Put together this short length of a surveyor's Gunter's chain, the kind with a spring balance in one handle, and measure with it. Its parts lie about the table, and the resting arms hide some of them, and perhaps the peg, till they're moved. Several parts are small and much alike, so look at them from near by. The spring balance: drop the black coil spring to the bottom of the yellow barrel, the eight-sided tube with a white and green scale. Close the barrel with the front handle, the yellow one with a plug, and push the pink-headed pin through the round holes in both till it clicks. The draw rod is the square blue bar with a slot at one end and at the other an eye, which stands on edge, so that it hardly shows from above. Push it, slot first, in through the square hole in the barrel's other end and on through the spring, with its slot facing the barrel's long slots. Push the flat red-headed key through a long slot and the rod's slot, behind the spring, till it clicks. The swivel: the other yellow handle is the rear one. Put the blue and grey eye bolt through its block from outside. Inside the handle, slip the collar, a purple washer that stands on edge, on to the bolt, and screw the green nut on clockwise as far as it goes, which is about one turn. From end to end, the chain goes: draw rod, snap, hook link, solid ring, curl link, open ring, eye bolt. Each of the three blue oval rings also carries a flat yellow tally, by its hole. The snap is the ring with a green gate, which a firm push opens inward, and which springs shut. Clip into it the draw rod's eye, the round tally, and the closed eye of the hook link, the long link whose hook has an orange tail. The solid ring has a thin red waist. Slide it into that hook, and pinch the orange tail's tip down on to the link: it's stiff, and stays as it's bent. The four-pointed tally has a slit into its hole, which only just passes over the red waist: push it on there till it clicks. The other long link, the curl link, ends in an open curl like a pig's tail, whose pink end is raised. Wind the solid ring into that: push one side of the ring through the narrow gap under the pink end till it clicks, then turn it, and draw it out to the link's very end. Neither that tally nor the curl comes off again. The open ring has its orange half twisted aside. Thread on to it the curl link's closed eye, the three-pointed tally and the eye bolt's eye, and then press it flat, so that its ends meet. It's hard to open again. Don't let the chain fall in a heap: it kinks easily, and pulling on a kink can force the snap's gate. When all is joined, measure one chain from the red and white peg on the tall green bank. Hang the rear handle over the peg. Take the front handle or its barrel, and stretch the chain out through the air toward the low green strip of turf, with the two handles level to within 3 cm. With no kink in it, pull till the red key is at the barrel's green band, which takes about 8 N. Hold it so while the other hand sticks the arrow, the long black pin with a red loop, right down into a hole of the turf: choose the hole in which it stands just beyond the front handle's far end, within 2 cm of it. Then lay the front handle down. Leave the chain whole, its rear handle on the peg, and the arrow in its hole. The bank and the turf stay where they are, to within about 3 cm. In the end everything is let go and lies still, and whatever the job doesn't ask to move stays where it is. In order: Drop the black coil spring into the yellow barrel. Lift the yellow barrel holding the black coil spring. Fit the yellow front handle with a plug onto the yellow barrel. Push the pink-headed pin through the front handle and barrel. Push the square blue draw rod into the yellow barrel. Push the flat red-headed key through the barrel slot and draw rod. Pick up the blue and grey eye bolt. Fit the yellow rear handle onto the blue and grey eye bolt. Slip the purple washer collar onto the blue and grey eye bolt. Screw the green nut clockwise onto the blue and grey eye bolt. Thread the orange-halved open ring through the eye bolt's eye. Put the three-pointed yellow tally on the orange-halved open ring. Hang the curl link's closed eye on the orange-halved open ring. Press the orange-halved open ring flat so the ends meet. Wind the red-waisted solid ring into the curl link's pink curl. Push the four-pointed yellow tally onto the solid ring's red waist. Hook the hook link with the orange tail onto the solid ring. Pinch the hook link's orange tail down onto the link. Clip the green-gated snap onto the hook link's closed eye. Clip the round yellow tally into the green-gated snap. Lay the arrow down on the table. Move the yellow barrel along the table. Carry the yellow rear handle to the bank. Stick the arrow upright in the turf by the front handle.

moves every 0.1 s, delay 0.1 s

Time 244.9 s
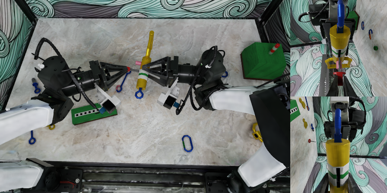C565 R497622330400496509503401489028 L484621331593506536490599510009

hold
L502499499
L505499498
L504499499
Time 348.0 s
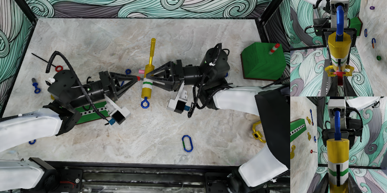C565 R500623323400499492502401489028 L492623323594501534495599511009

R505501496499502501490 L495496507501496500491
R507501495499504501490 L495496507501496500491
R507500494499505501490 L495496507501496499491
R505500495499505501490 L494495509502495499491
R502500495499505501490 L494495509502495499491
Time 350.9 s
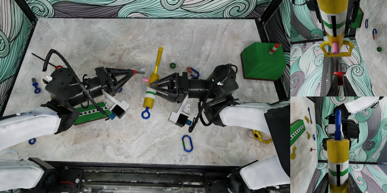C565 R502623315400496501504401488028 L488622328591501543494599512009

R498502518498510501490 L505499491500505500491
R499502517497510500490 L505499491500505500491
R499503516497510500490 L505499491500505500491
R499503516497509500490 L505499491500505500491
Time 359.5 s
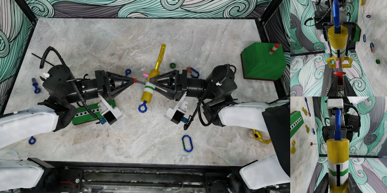C565 R502623319401496510503401491028 L489623321597503523495599511009

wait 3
L501500500500500500491
L502499500
L502498500
L501498500
L501498500
L501498500
L501498500
L501498500
L501498500
L501498500
L501498500
L500498500
L500498501
L500498501
L500498501
L500498501
L500498501
L500497501501499499491
L500497501
L500497500
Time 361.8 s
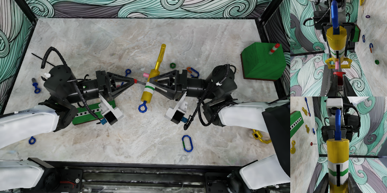C565 R502623319401496510503401491028 L489623321597503524494599511009

L500497500
L500497499
L500497499
L500497499
L500497499
L500497499
L500497499
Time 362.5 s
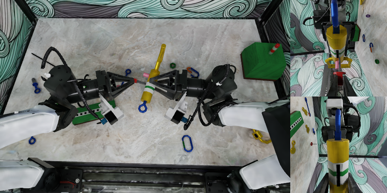C565 R502623319401496510503401491028 L489623321597502524495599511009

L500498499
hold
hold
hold
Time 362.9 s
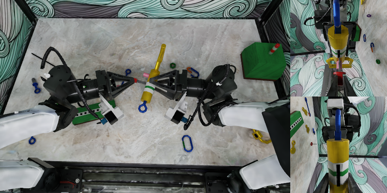C565 R502623319401496510503401491028 L490622321597502524495599512009

hold
L501500499
L503500498
L505500497
L505500497
L503500499
hold
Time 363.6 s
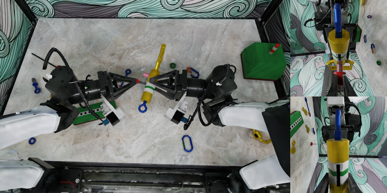C565 R502623319401496510503401491028 L491622320597502524495599512009

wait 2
L500500498501501500491
L500499496
L499500494
L498500491
L496500490
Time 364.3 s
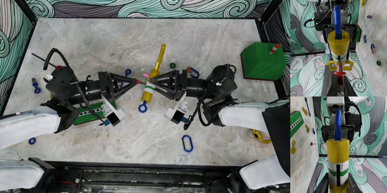C565 R502623319401496510503401491028 L491623319597502524495599512009

L496500489
L496500490
L496501490
L497501493
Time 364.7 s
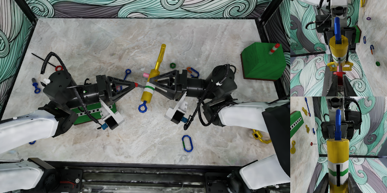C565 R502623319401496510503400491028 L490623317597502524495599512009

L498500495
L499500497
L500500497
L500500497
L500500497
L499500497
L499500497
L500500498
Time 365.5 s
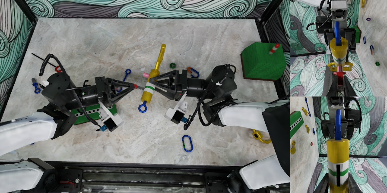C565 R502623319401496510503400491028 L489623316597501524496599512009

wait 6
L499500501
L499500502500498500491
L498500504
L498500506500496500491
L499499508500497500491
L501498510
L502498510
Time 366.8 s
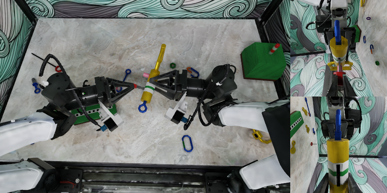C565 R502623319401496510503400491028 L489623317597501525495599512009

L503497512
L504497514
L504497513
L502498510
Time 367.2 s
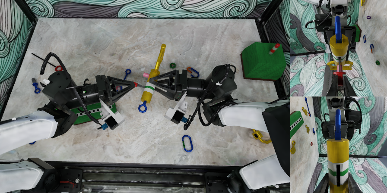C565 R502623319401496511503400491028 L490623318597502525495599512009

L502498508
L501498507
L501498507
L502498507
L501498507
L501498507
L501498507
L501498507
L501498507
L501498506
L501498505
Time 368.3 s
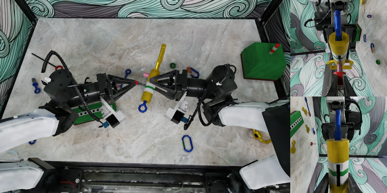C565 R502623319401496511503400491028 L491623320597502526495599512009

L500498503
L499498502
L499499501
hold
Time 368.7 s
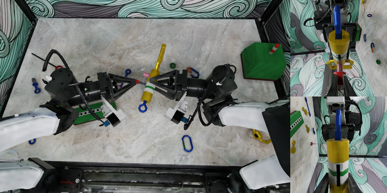C565 R502623319401496511503400491028 L491622320597502526495599512009

L500498501501500501491
L501498502502500503491
L501498503502500504491
L501498502502501505491
L501499500502500505491
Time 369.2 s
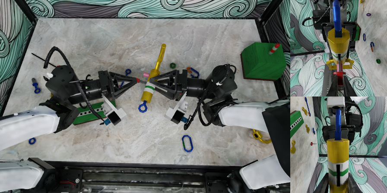C565 R502623319401496511503400491028 L491622321597504526492599513009

L501499498502500505491
L502499497502500505491
L502499497501500505491
L503500497501500504491
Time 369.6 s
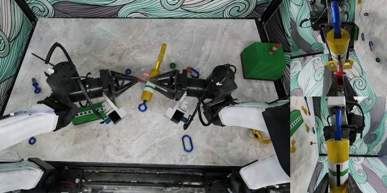C565 R502623319401496511503400491028 L492622321596508525488598515009

L502500497
L501500497
L500500498
L500500498
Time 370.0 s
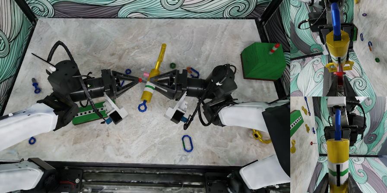C565 R502623319401496511503400491028 L493622321596509525487598515009

L500500498
L500500498
L500500498
L500500498
L500500498
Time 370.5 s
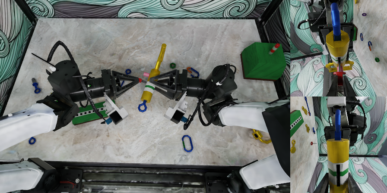C565 R502623319401496511503400491028 L493622321596510525486598515009

L500500498
L500500498
hold
hold
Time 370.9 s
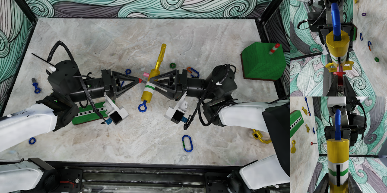C565 R502623319401496511503400491028 L493622321596510526485598515009

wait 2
L501501498499500498491
L502501498498500497491
L502502498497501495491
L503502498497501494491
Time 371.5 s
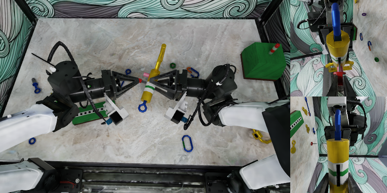C565 R502623319401496511503401491028 L493622321596509526487598514009

L504503498497501493491
L504503497497502493491
L505503496498502494491
L506503496498502495491
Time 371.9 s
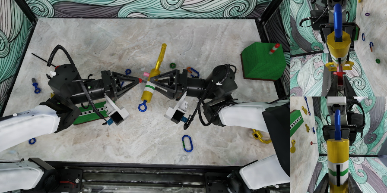C565 R502623320401496512503401491028 L493622321596505527492599512009

L507503495498502496491
L508502494498502497491
R499500498 L509502493499503498491
R498500498 L510503493499503498491
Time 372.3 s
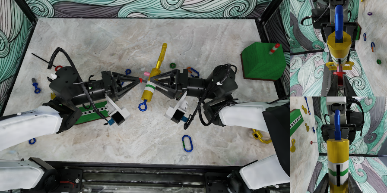C565 R503623320401495512503401490028 L493622321596503528493599511009

R498500497 L509503492499504498491
R498501497 L509503492499504499491
R497501496 L508503491499504499491
R497501496 L508503491499505499491
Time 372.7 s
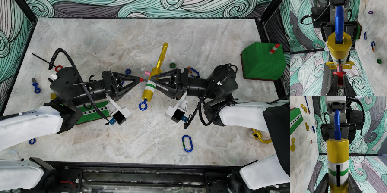C565 R503623320401495513503401490028 L494622322596503529494599512009

R497501496 L508503491499505499491
R497501495 L508503491499505499491
R497501495 L508503491499505499491
R497501495 L508503490499505499491
R497501495 L508503490499505499491
R497501495 L508503491499505499491
R497501495 L508503490499505499491
R497501495 L508503490499505499491
R497501495 L508503490499505499491
R497501495 L508504489499506499491
R497501495 L508504487498506499491
R497501495 L508505485498507499491
R497501495 L508505484498507499491
R497501496 L508506482498508499491
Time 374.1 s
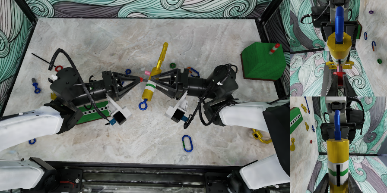C565 R503623320401495513503401490028 L494622322596502530494599512009

R497501496 L508506481498508500491
R497501497 L508506480498509500491
R497501497 L508507479497509500491
R497501498 L508507478497510500491
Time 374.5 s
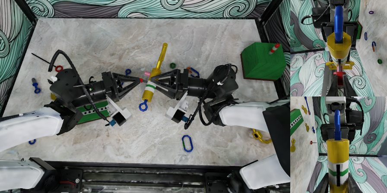C565 R503623320401495511503401490028 L494622321596502529494599512009

R497501498 L508507477497510500491
R498501499 L508507478497510500491
R498501499 L509507479497510500491
R498501500 L509507480497510500491
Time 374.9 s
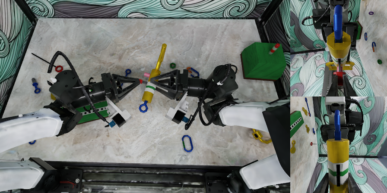C565 R503623319401496510503401490028 L493622320596501529495599513009

R498500501 L509507480497510500491
R498500501 L509507480497510500491
R498501501 L509507480497510500491
R498500501 L509507480497510500491
R498500501 L509507480496510500491
R498500502 L509506481497510500491
R498500502 L509506482497510501491
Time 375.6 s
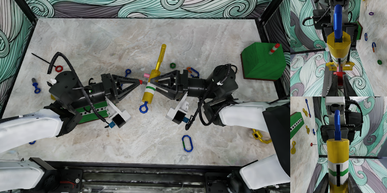C565 R503623319401496509503401490028 L493623320596501529495599512009

R498500502 L509506482497510501491
R498500502 L509506482497510501491
R498500502 L509506482497510501491
R498500502 L509506482497510501491
R498500502 L509506482497510501491
R498500502 L509506482497510501491
R498500502 L509506482497510501491
R498500502 L509506482497510501491
R498500502 L500500500500500500491
R498500502
R498500502
R498500502
R498500501
L501500498
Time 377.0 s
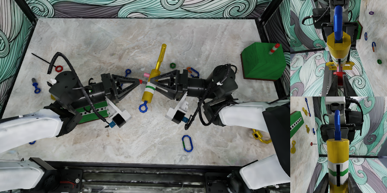C565 R503623319401496510503401490028 L493623320595501530495599512009

L501500498
L501500497
L501500497
L501500497
L501500498
L501500499
L501500498
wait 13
R501500501501498499490
R503500502
R505500502501496499490
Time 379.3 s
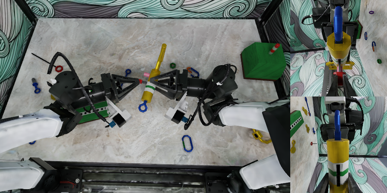C565 R503623319401496510503400491028 L493623320595501530495599512009

R506499503501495499490
R506499503502496499490
R505499504
R505499505
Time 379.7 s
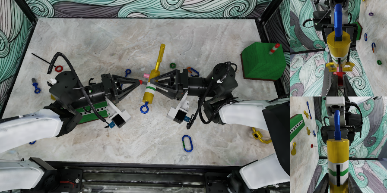C565 R503623318400496505503401490028 L494623319596501527495599512009

R505500506 L498500504
R505500507 L497500505500497500491
R505500507 L497500505500497500491
R505500507 L497500506500497500491
R505500507 L497500506500497500491
R504500506 L497500506500497500491
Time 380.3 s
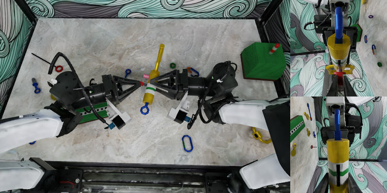C565 R503623318400496504503401490028 L494623318596501527495599512009

R503500505 L497500506500497500491
R503500505 L497500506500497500491
R503500504 L497500505500497500491
R503501504 L498500505
R503501504 L498500503
R503501504 L499500503
R503501504 L499500503
R503501504 L498500503
R502501503 L498500504
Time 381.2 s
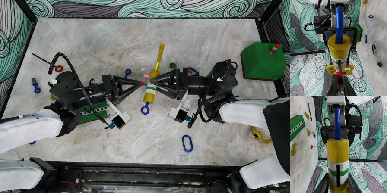C565 R503623319400497504503401489028 L494623318596501527495599512009

R501500502 L498500503
L499500503
L499499503
L499500503
L498500503
L498499505
L499499507500497499491
L500499507500497499491
L501499507500497499491
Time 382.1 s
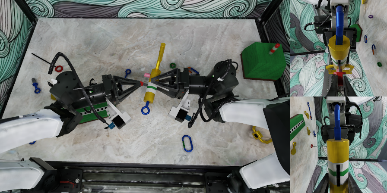C565 R503623319400497505503401489028 L494623319596501527495599512009

L502499506500497499491
L503499505500496499491
L504499505500496499491
L504500504500497499491
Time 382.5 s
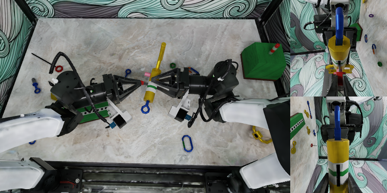C565 R504623320400497506503401489028 L495623319596501528495599512009

L504500503
L505500501
L506500500
L507501498
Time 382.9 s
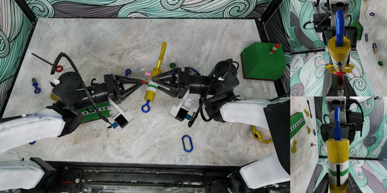C565 R504623320400497507503401489028 L495623320595501530495599512009

R499500498 L507501497
R498500497 L507501496
R498500497 L506501497
R498500497 L505501497
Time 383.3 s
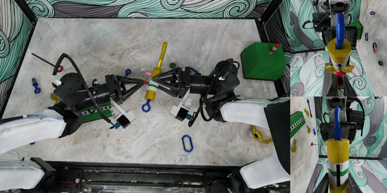C565 R504623320400497507503401489028 L496623319595501531495599512009

R498500497 L504501497
R498500497 L504501497
R498500497 L504501498
R499500497 L504501497
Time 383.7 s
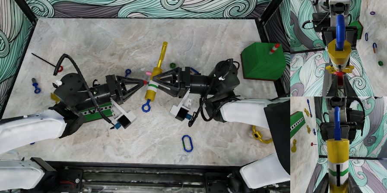C565 R504623320400497507503401489028 L497623319595501531495599512009

R499500498 L503501498
R499500498 L503501498
R499500497 L503501498
R499500497 L503501498
R499500497 L503501498
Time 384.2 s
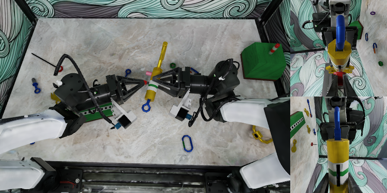C565 R504623320400497507503401489028 L497623319595501531495599512009

R499500498 L503501497
R499500497 L503500497
R499500498 L502501497
R499500498 L502501497
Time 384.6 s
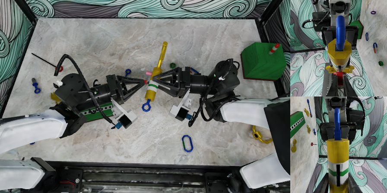C565 R504623320400497507503401489028 L497623320595500532496599512009

R497500499500498500490 L502501496
R496499499500497500490 L502501497
R494499501500496500490 L502501497
R493498502500496500490 L502501496
R492498502500496500490 L502501496
R491498501500495500490 L503501495
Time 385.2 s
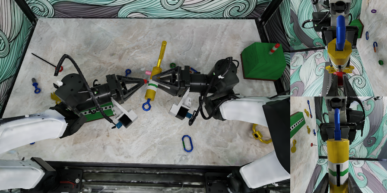C565 R504623321400497505503401489028 L497623321594500534496599512009

R490498501500495500490 L503501494500503500491
R490498501500495499490 L504502493500504500491
R489497501500495499490 L504502491499505500491
R489498501500495499490 L505503490499505500491
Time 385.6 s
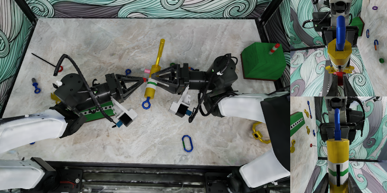C565 R503622323400497502503401488028 L496622322593499536496599513009

R490499500500496500490 L505504490499506501491
R490500498499497500490 L506504489499506501491
R491500497 L507505488498507501491
R491500498 L506504488499507501491
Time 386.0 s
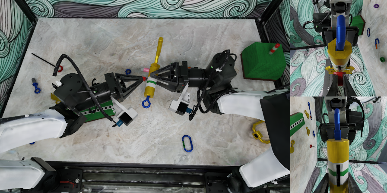C565 R503622323400497500503401488028 L496622322593499537496599513009

R491500498 L506504488499507501491
R491500498 L506504488499507501491
R491500497 L506504487499507501491
R491500498 L506504488499507501491
R492499498 L506504488499507501491
R492500497 L506504488499507501491
R491499497 L506504488499507501491
R492499497 L506504488499507501491
R494499500 L504504491499505501491
R494499500 L504503491499505501491
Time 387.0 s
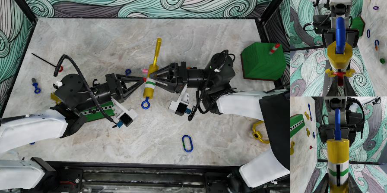C565 R502622322400497499503401488028 L496622321594499535496599513009

R494499500 L504503491499505501491
R494499501 L504503491499505501491
R494499500 L504503491499505501491
R494499500 L504503491499505501491
R494499500 L504503491499505501491
R494499501 L504503491499505501491
R494499500 L504503491499505501491
R494499500 L504503491499505501491
R495499500499502500490 L504503491499505501491
R495500499499505501490 L504503491499505501491
R495500499499507501490 L504503491499505501491
R495500498499510501490 L504503491499505501491
R496499499499508501490 L504502491500505500491
R497497500500505500490 L504500491500505500491
R496497500501499500490 L504500490500505500491
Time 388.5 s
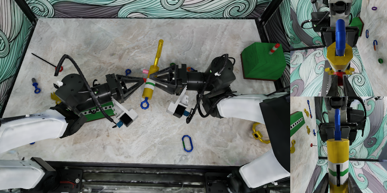C565 R502623322400497504503401489028 L496623321593500536495599512009

R496497500501496500490 L504500490500505500491
R495497500500494499490 L504500490500505500491
R495497500501491499490 L504500490500505500491
R495498499501490499490 L504501490500506500491
